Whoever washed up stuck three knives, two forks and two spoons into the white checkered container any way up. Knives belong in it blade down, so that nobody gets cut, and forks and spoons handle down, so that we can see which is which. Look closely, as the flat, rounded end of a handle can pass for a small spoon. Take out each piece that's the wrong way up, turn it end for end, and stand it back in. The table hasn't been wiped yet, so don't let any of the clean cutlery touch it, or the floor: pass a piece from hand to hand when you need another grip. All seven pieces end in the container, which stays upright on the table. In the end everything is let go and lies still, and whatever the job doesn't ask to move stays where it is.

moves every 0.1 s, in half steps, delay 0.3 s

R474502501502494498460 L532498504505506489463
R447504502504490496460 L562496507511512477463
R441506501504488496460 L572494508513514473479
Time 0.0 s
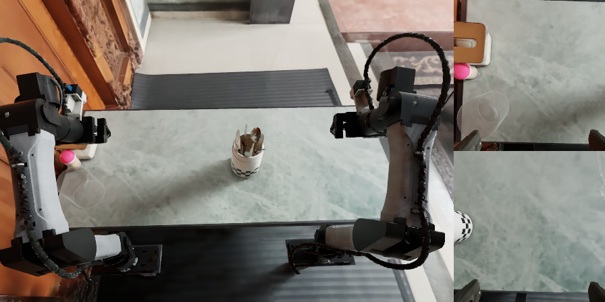C559 R586644356499589545600499503093 L407643350499588547600498506093

R434502497506488497481 L582488507516514468500
R432500496506490499489 L587482510518514466500
R420504495506486499500 L596484509516514464500
R418508497504486498500 L596484509516514462500
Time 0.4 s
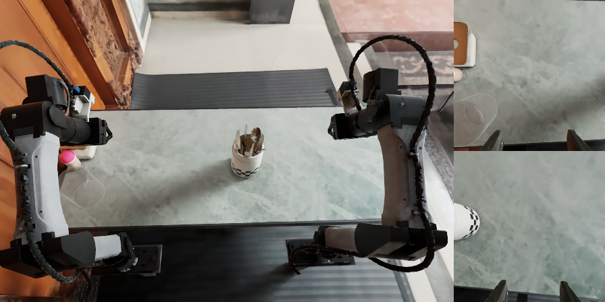C559 R579645356497589545599498511041 L414645350508588547600491501056

R420512499504486498500 L594484509516514462500
R419514501502486498500 L592482508516514462500
R447510504502494500500 L568480508516510470500
R447510504502492498500 L567478510516510470500
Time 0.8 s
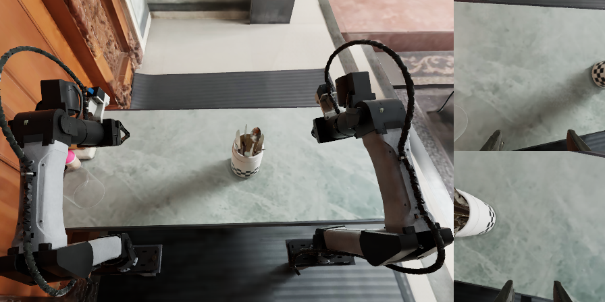C559 R565647355492589545597497523035 L427645350524583550597476493056

R439514503502488498500 L574478508516512468500
R417518501502480498500 L588480508516514464500
R411520500502476496500 L594478507516516462500
R413518502504474496500 L594474509519516460500
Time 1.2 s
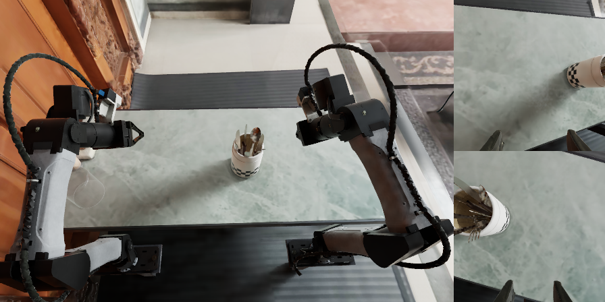C559 R554648355489588545595496531035 L438645350537577552592464487056

R415516504506472497500 L591470510519514460500
R415516500504470498500 L593468511521516458500
R414518498502468500500 L595464511521516458500
R418518495502468502500 L589462510521514460500
